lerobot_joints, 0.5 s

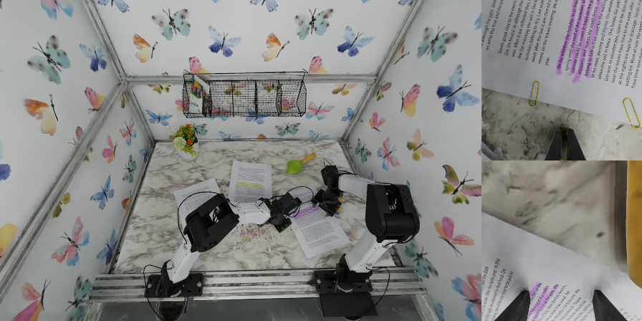R joints -1 102 56 -45 1 45, 284 -309 14, 0 0 -100, -72 -69 0, 60. L joints -62 121 79 -20 -1 -3, 235 -121 16, 24 -39 -89, -86 -51 0, 7. Camera -122 73 873, 63 -2 -77, -2 -100 0
{"right_j1.pos": -1.2, "right_j2.pos": 101.5, "right_j3.pos": 56.0, "right_j4.pos": -44.6, "right_j5.pos": 0.7, "right_j6.pos": 44.9, "right_grip.pos": 64, "left_j1.pos": -61.6, "left_j2.pos": 121.3, "left_j3.pos": 78.7, "left_j4.pos": -19.9, "left_j5.pos": -0.5, "left_j6.pos": -2.5, "left_grip.pos": 7}

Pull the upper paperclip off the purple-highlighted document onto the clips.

{"right_j1.pos": -1.3, "right_j2.pos": 101.9, "right_j3.pos": 53.2, "right_j4.pos": -42.4, "right_j5.pos": 0.6, "right_j6.pos": 44.6, "right_grip.pos": 64, "left_j1.pos": -61.2, "left_j2.pos": 117.1, "left_j3.pos": 78.5, "left_j4.pos": -22.5, "left_j5.pos": 0.1, "left_j6.pos": -1.7, "left_grip.pos": 0}
